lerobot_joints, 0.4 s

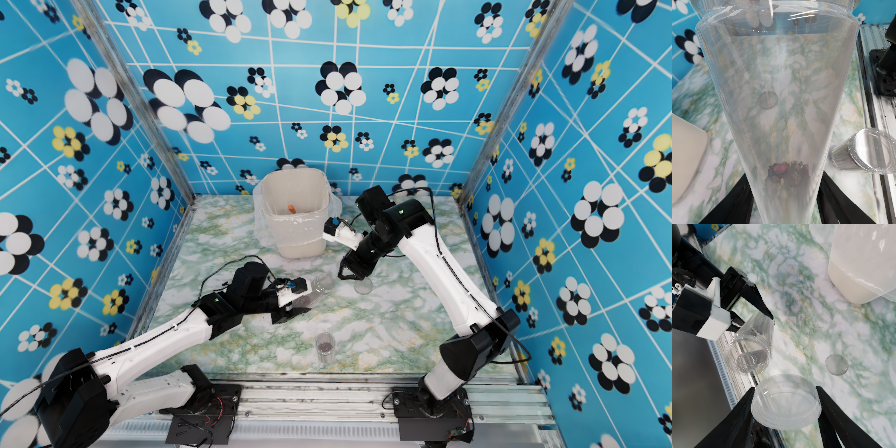R joints 30 94 106 -86 -25 -28, 253 -77 276, 1 49 -87, 88 -42 -23, 55. L joints -39 65 38 -9 24 27, 217 38 160, 29 -77 -56, -96 -26 -13, 54. Camera -103 -50 899, 62 0 -78, 1 -100 0
{"right_j1.pos": 29.8, "right_j2.pos": 93.9, "right_j3.pos": 106.2, "right_j4.pos": -85.5, "right_j5.pos": -24.5, "right_j6.pos": -27.8, "right_grip.pos": 60, "left_j1.pos": -39.2, "left_j2.pos": 65.2, "left_j3.pos": 37.6, "left_j4.pos": -8.9, "left_j5.pos": 24.3, "left_j6.pos": 27.3, "left_grip.pos": 58}

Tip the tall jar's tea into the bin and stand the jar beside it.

{"right_j1.pos": 25.4, "right_j2.pos": 98.4, "right_j3.pos": 98.4, "right_j4.pos": -83.4, "right_j5.pos": -17.2, "right_j6.pos": -36.7, "right_grip.pos": 52, "left_j1.pos": -37.8, "left_j2.pos": 66.2, "left_j3.pos": 40.1, "left_j4.pos": -10.7, "left_j5.pos": 26.6, "left_j6.pos": 26.0, "left_grip.pos": 51}
